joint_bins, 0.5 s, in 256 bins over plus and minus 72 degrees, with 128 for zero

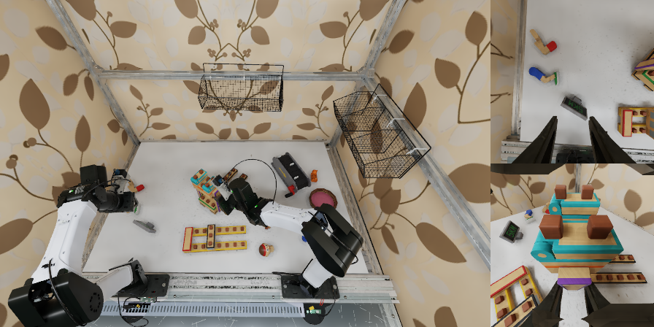R joints 47 92 48 12 -6 -5, 300 36 144, 50 69 -52, 81 -58 0, 31. L joints 18 64 57 -60 7 13, 244 363 182, 41 2 -91, 6 -100 1, 47. Camera -112 -76 867, 63 1 -78, 1 -100 0

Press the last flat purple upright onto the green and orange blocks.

147 142 145 119 170 154 16 128 128 128 128 128 128 129
